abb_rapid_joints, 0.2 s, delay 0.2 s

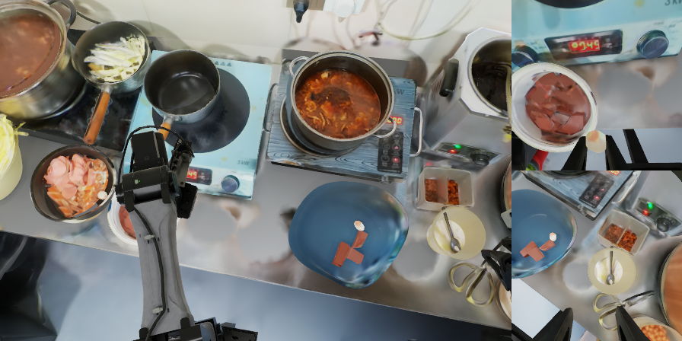R joints -31 76 81 -79 -30 -60, 267 -286 254, 47 31 -83, 55 -83 0, 44. L joints 23 86 80 -72 3 27, 277 342 180, 18 3 -98, -8 -100 -5, 19. Camera 89 139 1018, 32 5 -95, 17 -99 0
T_ROB_R: MoveAbsJ [-31.0,75.6,81.1,-78.6,-29.9,-59.6], vmax, fine, tool0;
T_ROB_R: g_MoveTo 43.7;
T_ROB_L: MoveAbsJ [22.7,85.8,79.5,-72.4,3.2,27.5], vmax, fine, tool0;
T_ROB_L: g_MoveTo 18.8;

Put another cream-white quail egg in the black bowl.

T_ROB_R: g_MoveTo 43.9;
T_ROB_L: MoveAbsJ [33.0,93.5,89.0,-74.7,7.8,35.0], vmax, fine, tool0;
T_ROB_L: g_MoveTo 16.6;
